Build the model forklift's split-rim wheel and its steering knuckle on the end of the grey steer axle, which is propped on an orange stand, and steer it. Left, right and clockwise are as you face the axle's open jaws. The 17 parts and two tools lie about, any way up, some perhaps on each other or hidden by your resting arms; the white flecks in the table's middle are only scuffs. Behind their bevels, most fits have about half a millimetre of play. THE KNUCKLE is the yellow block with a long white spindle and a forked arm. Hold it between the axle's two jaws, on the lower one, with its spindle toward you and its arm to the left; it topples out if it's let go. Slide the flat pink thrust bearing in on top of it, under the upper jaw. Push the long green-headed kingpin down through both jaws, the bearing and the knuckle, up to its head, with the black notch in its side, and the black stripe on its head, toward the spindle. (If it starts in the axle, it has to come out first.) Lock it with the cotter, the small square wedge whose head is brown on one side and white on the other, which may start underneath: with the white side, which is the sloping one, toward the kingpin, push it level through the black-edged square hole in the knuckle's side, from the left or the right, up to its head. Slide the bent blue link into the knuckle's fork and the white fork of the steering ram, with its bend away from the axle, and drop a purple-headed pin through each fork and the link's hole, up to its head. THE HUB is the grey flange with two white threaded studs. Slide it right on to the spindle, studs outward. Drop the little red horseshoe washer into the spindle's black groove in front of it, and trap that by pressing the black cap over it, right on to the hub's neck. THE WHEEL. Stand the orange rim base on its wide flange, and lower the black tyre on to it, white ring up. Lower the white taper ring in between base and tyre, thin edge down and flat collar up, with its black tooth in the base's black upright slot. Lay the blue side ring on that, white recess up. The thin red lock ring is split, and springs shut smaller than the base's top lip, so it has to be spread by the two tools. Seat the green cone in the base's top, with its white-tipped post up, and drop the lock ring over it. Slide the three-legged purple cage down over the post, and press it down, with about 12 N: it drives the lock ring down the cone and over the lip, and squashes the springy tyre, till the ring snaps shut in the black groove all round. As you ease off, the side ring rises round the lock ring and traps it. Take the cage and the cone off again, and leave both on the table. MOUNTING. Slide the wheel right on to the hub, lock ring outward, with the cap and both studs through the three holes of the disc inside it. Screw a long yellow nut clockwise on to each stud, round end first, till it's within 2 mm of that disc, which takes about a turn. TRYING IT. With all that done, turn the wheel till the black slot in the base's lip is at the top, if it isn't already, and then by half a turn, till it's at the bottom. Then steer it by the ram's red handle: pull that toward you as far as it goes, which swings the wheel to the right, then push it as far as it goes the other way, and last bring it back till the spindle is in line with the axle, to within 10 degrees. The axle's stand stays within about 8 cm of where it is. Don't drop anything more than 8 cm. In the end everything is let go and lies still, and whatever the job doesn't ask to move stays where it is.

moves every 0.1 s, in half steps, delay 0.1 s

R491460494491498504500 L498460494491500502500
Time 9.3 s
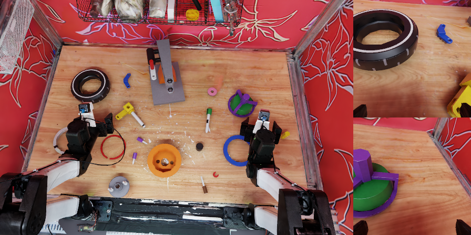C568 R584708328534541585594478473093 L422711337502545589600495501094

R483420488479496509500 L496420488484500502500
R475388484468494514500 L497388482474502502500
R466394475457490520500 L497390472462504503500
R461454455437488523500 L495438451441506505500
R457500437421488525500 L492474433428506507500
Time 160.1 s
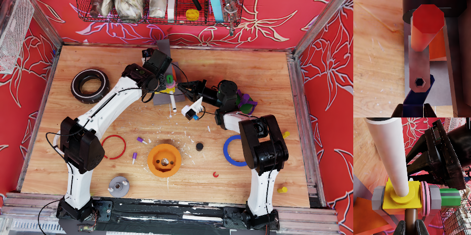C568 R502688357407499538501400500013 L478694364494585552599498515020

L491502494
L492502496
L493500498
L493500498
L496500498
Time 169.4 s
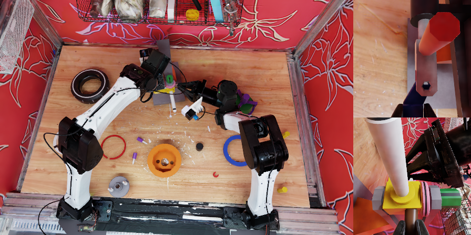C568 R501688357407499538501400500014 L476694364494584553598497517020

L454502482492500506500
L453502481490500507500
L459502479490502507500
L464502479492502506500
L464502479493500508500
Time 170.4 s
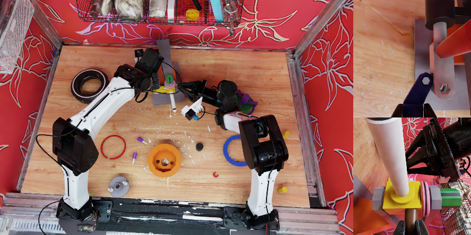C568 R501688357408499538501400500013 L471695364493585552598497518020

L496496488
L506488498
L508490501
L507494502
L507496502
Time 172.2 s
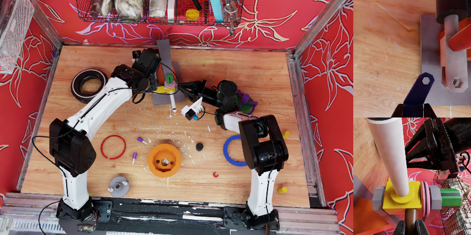C568 R501688357408499538501400500014 L469694363492586551599499517020

hold
L506500498
L512498499503500500500
L510498500
L512502499
L513502500504498502500
L508504501
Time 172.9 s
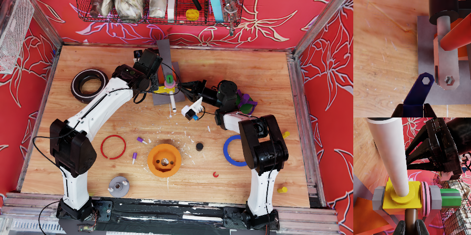C568 R501688357408499538501400500014 L471693363493585552599498516020

L504506502
L501508502
L501508502
L501508502
L501508502
L501508502
L501508502
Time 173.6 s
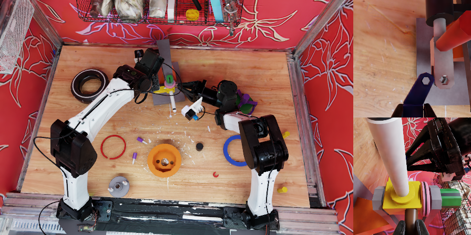C568 R501688357408499538501400500014 L472693363492584553599499517020

L501510502
L500510500
L502510499
L502510499
L502510499
L502510499
L502510499
L502510499
L502510499
L502508499
L500508497
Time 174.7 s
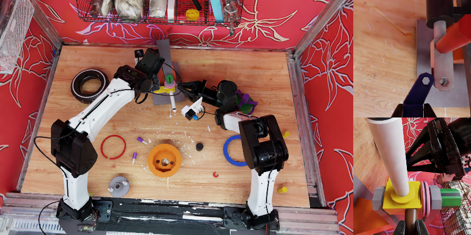C568 R501688357408499538501400500014 L472693363491584554598499518019

L500506497
L500504497
hold
hold
hold
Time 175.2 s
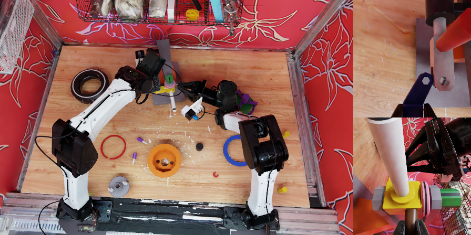C568 R501688357408499538501400500014 L472694363491584553598499517019

hold
hold
hold
L497498500
L497498500
L497498500
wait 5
L506498501
L511498502
L514498502
L520498503
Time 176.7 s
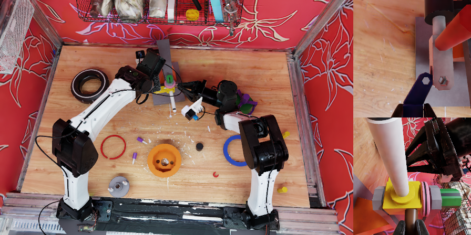C568 R501688357408499538501400500014 L473694363492584553599499517019

L521496504
L521496504
L512496503
L506496501
L500496500
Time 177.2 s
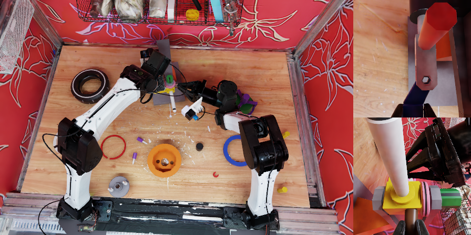C568 R501688357408499538501400500014 L476694363493585553599498516019

L498496501
L500496503
L500496503
L500496503
hold
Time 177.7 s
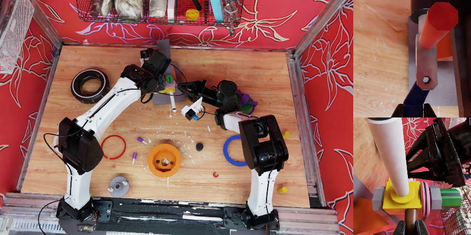C568 R501688357408499538501400500014 L476694363492585553599499517019

hold
hold
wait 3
L501498502500500500514
L501498502500500500508
hold
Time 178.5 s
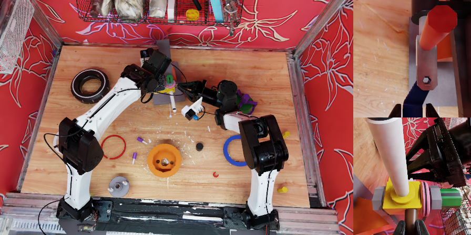C568 R501688357408499538501400500014 L476693364492584553598499517027

L499508496
L499510496
L499510496
L499510496
L500508497
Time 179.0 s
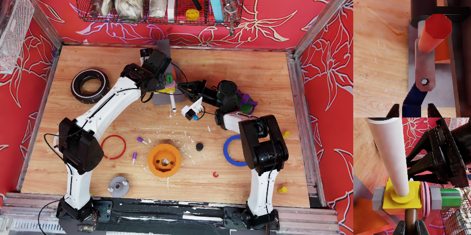C568 R501688357408499538501400500014 L476693364491584554598499517028

L500506497
L500504497
L500504497
hold
hold
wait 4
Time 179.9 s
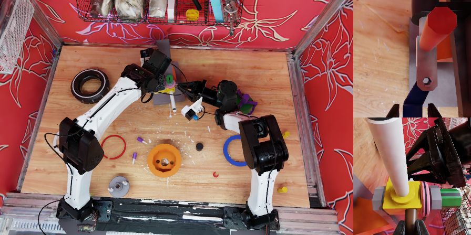C568 R501688357408499538501400500014 L476694363491585553598499517028

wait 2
L498470494
L495444486
L496444488
L500450493
L499468496
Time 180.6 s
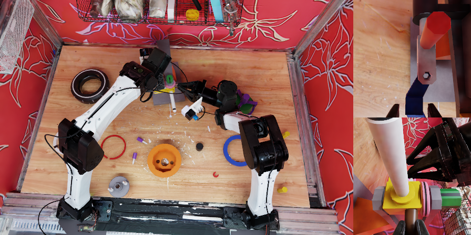C568 R501688357408499538501400500014 L476691362491585552599500517028

L498472497
L500470500505500496500
L501470502506500495500
L502472503506500495500
L501474502506500495500
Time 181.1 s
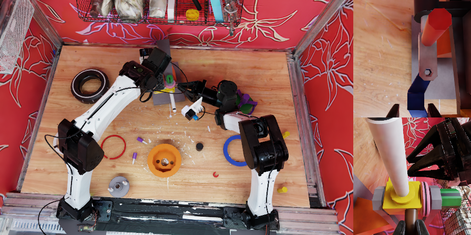C568 R501688357408499538501400500014 L476690361490586551599501517028

L501474502505500496500
L501478502
L501484502
L499496498
hold
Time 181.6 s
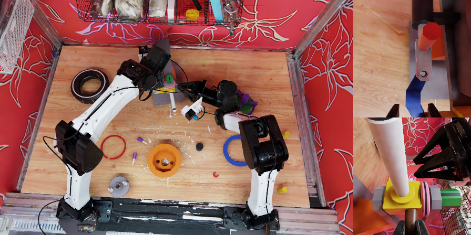C568 R501688357408499538501400500014 L476686362492584553599499517028

L499506498
L499506498
L499506498
L499506498
L499506498
L499506498
L499506498
L500506500
L491496472488504501500
L482486443477510503500
L479482436474510502500
L475478421468514501500
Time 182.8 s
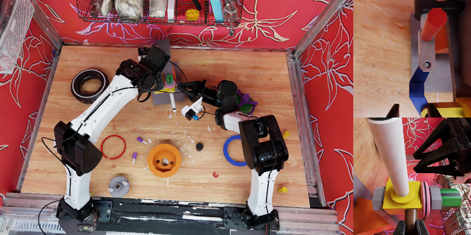C568 R501688357408499538501400500014 L475686358492588548599500516028

L476480413466518501500
L481486422468518501500
L480498417465518504508
L475510411462518503508
L477518420464518505505
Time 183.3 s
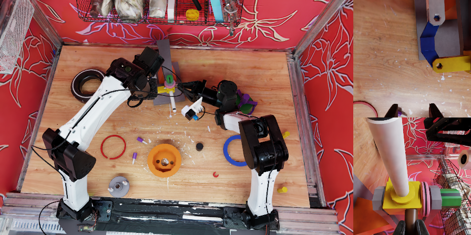C568 R501688357408499538501400500014 L472683344496595532600502508033

L476526415462518503500
L477530417464518502500
L477532420464518502500
L478536421466518501500
L480542425467518500500
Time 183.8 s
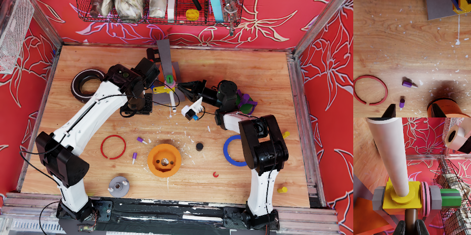C568 R501688357408499538501400500014 L468689329496599512600504498035

L479546423467516500500
L483550428467516500500
L486554432470516497500
L487556437472516499500
L490556440475516497500
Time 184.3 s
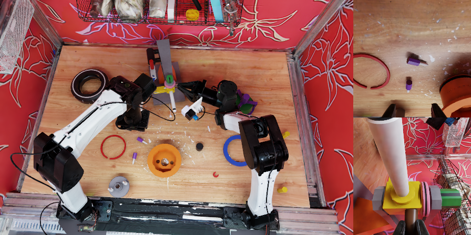C568 R501688357408499538501400500014 L464699314494599491599505490035

L494550449479514496500
L495544456481514495500
L499534468486512495500
L499528476489510496500
L499524478489508496500
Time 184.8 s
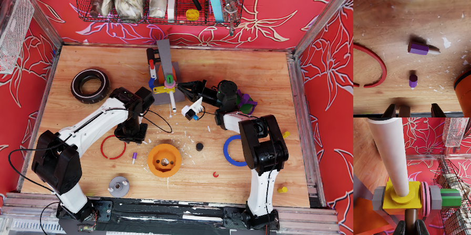C568 R501688357408499538501400500014 L461709305493597479599504484035

L499522478490508497500
L500518480490508497500
L498516481490506497500
L498516481489506498500
L498516481490506500500
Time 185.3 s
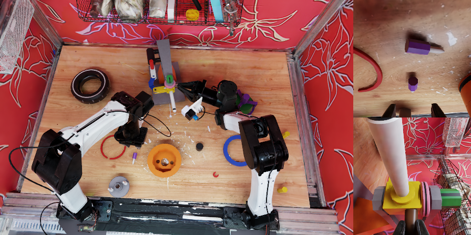C568 R501688357408499538501400500014 L461712302494597476598502482035

L498518481490506500500
L498514484490506500500
L498510487491506502500
L499508488493504500500
L499508488493504500500
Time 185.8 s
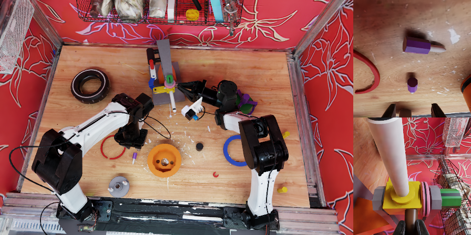C568 R501688357408499538501400500014 L461714301494596474598501481035

L499508488493504500500
L497506490491504502500
L497506490493504500500
L497506490494502502500
L496506491494502502500
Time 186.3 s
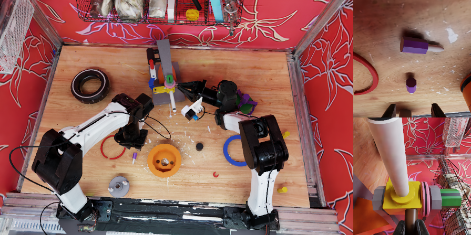C568 R501688357408499538501400500014 L461714301495596474598500479035

L496506491495500504500
L495504494
L496502495
hold
hold
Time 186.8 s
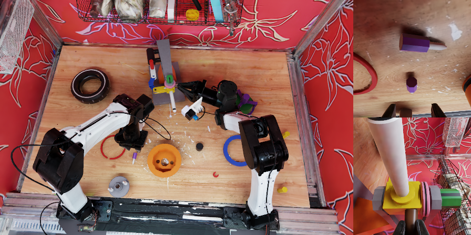C568 R501688357408499538501400500014 L461715300494596472598500479035

hold
hold
L498516494498500501500
L496528491
L497534490498498501500
L503534498
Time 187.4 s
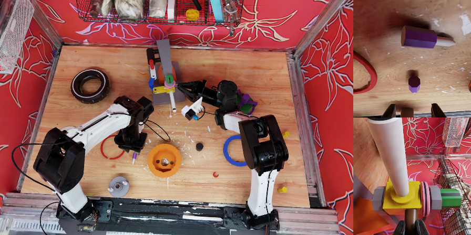C568 R501688357408499538501400500014 L459717297492595469598502478035

L508528504505498496500
L508524507505496496500
L508522507505496496500
L508522507505496496500
L508522507505496496500
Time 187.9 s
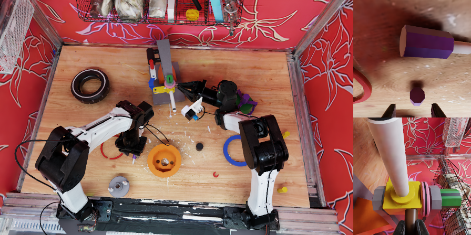C568 R501688357408499538501400500014 L458721296491594468598502478035

L509520506505496496500
L510516507505496496500
L509510508506496495500
L509506508505496496500
L507504510505496496500
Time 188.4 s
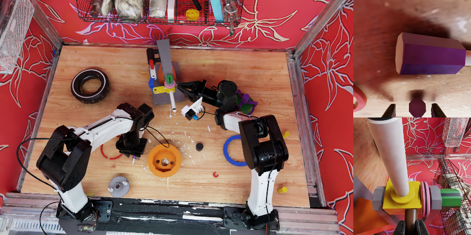C568 R501688357408499538501400500014 L458724295491594468598502478035

L508502511505496496500
L508502511505496496500
L507500510505498496500
L505500506
L504500505
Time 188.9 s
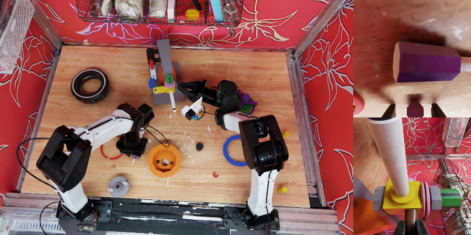C568 R501688357408499538501400500014 L459725296492595469598501479035

hold
hold
hold
L499498498500500500465
L500498500500500500465
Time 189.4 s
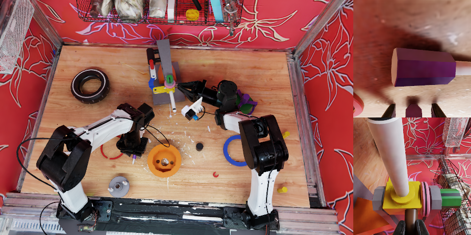C568 R501688357408499538501400500014 L459725296493595470598501480026

L500498500500500500484
L500498500500500500488
L500498500500500500488
L500498500500500500488
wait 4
L501468504503500500490
L503440510506502498490
L508412527517504492490
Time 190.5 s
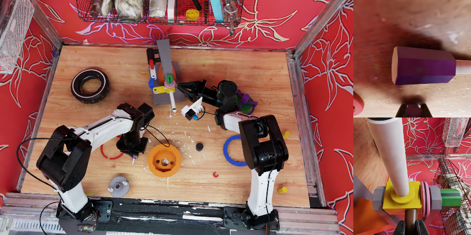C568 R501688357408499538501400500014 L459724296493595469598501480013

L513396540527506489490
L514398552535510486490
L514408562540514487490
L515422569543516487490
L517428575546516485490
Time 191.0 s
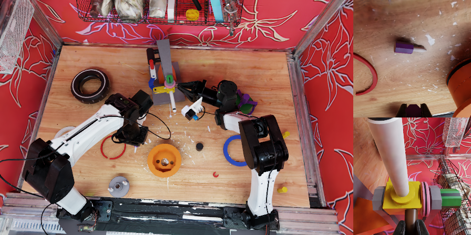C568 R501688357408499538501400500014 L464706305502599488597495477013

L522432581551518484490
L526432591555518480490
L529432598559516478490
L530432603560516477490
L534432607563516477490
